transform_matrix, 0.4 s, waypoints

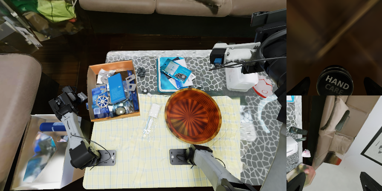R 314 -283 466, 90 -16 -41, 44 29 85, 92. L 410 528 -370, 19 19 -96, 74 -67 1, 92. Camera 54 1 736, 34 -1 -94, -1 -100 1
right matrix: 0.012 0.440 0.898 0.314 0.944 0.292 -0.156 -0.283 -0.331 0.849 -0.412 0.466; gripper: 0.092
left matrix: 0.646 0.739 0.193 0.410 0.712 -0.674 0.195 0.528 0.274 0.012 -0.962 -0.370; gripper: 0.092

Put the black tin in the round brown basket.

right matrix: 0.013 0.438 0.899 0.314 0.944 0.290 -0.155 -0.283 -0.328 0.851 -0.410 0.466
left matrix: 0.634 0.750 0.190 0.410 0.716 -0.662 0.221 0.537 0.291 -0.005 -0.957 -0.368
